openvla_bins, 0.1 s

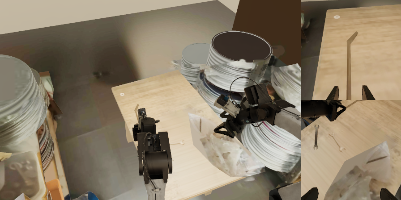R 278 91 977, -63 26 73, 46 -63 62, 84. L -44 117 1162, -22 -33 92, 97 -16 17, 33. Camera 933, 1 -71 -71

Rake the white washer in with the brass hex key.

128 128 128 128 128 128 233 128 131 131 129 128 128 92
